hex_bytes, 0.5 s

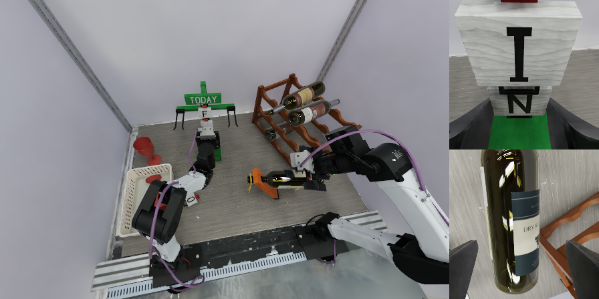R 278 561 263, -51 82 24, 2 -26 96, 87. L -81 640 500, -6 0 100, 100 0 6, 49. Camera 824, 0 84 54, 100 1 0

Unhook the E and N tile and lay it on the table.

8008008008008008000086C67F37DF80281680684C
